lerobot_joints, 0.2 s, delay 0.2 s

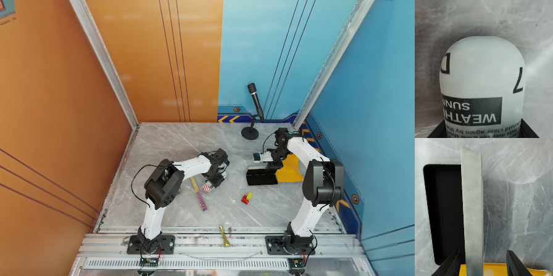R joints 0 107 83 -62 -14 -93, 358 -261 86, 6 24 -97, 100 5 8, 48. L joints -43 117 81 -44 2 5, 301 21 19, 11 -14 -98, -74 -67 1, 58. Camera -133 54 880, 65 1 -76, 0 -100 0
{"right_j1.pos": -0.1, "right_j2.pos": 107.3, "right_j3.pos": 82.6, "right_j4.pos": -61.9, "right_j5.pos": -14.2, "right_j6.pos": -93.2, "right_grip.pos": 51, "left_j1.pos": -42.5, "left_j2.pos": 117.0, "left_j3.pos": 81.0, "left_j4.pos": -44.1, "left_j5.pos": 2.1, "left_j6.pos": 5.2, "left_grip.pos": 63}

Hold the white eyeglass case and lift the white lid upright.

{"right_j1.pos": -0.1, "right_j2.pos": 108.2, "right_j3.pos": 82.3, "right_j4.pos": -62.9, "right_j5.pos": -15.3, "right_j6.pos": -93.4, "right_grip.pos": 27, "left_j1.pos": -42.6, "left_j2.pos": 117.0, "left_j3.pos": 81.1, "left_j4.pos": -44.1, "left_j5.pos": 1.9, "left_j6.pos": 5.2, "left_grip.pos": 56}
